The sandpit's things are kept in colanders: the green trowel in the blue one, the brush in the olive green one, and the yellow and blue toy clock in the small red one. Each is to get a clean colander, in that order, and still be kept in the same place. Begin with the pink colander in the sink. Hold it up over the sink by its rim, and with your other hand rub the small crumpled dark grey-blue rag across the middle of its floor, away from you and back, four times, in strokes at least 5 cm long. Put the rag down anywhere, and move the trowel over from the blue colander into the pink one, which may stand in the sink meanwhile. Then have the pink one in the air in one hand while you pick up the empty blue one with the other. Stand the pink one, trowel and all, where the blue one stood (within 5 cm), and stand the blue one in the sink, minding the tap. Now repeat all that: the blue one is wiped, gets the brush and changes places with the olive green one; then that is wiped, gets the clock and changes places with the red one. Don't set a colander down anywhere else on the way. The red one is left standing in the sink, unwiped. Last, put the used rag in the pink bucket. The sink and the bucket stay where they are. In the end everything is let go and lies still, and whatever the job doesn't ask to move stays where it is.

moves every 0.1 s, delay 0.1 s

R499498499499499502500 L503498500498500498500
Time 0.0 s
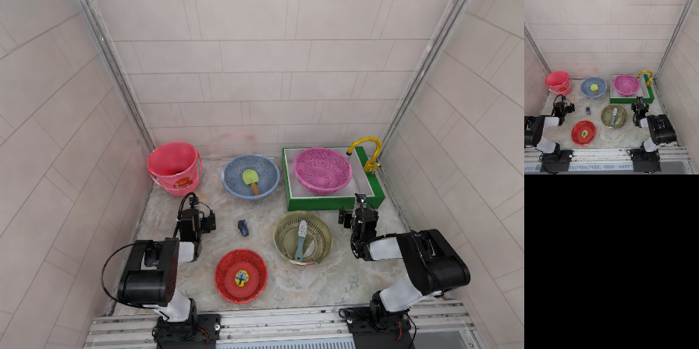C550 R599709383525539589403516520093 L436715377488553584401496488093

R499496498497499505500 L507497499495499497500
R497490497495498510500 L514492499490498494500
R497483498494498514500 L520483502488497492500
R495477501490498520500 L526476501483493489493
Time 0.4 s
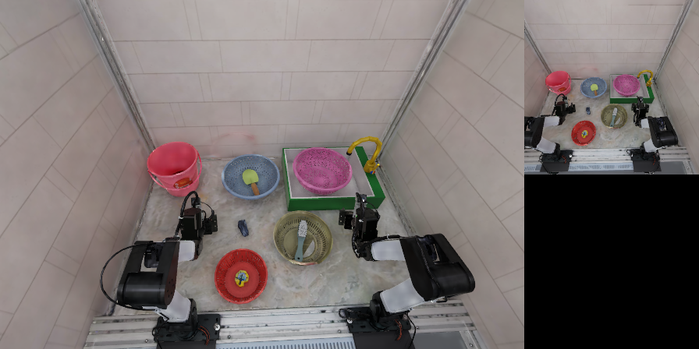C550 R598708382522544587402512518093 L439716376490560580401498489093

R493479500486499524500 L530479495476491488493
R491482501479501529489 L537485486467487489484
R489485500474503533489 L541490478460484491488
R488486503469508536482 L541502472458482495483
